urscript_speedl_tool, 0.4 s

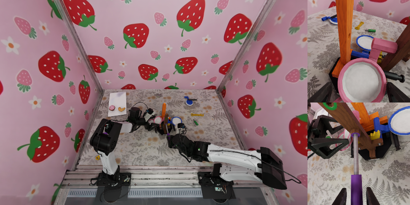R 98 753 325, -42 63 66, 87 48 9, 30. L 9 797 475, 90 36 26, 32 -14 -94, 82. Camera 886, -1 78 63, 100 1 0

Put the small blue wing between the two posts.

speedl(in_tool([0.002, 0.002, -0.023, 0.00, 0.00, 0.00]), a=5) # right
rq_move(175) # right
speedl(in_tool([0.000, 0.000, -0.019, 0.00, -0.01, 0.00]), a=5) # left
rq_move(36) # left
